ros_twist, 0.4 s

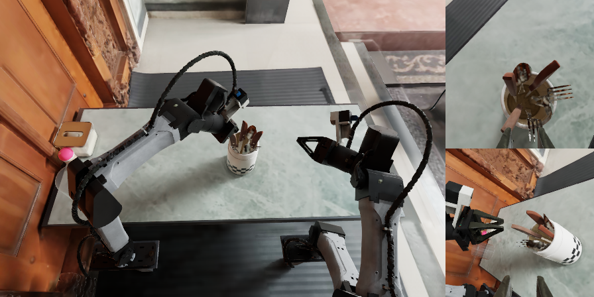R 230 -233 308, 68 65 -34, 26 -65 -72, 24. L 318 -47 258, 36 -57 -74, -82 -57 4, 24. Camera -132 10 892, 51 -3 -86, -4 -100 1

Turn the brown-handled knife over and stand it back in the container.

right_twist: {linear: {x: 0.000, y: 0.000, z: 0.000}, angular: {x: 0.00, y: 0.00, z: 0.00}}
right_gripper: {position: 0.024}
left_twist: {linear: {x: -0.087, y: 0.064, z: 0.014}, angular: {x: -0.02, y: -0.04, z: 0.03}}
left_gripper: {position: 0.056}
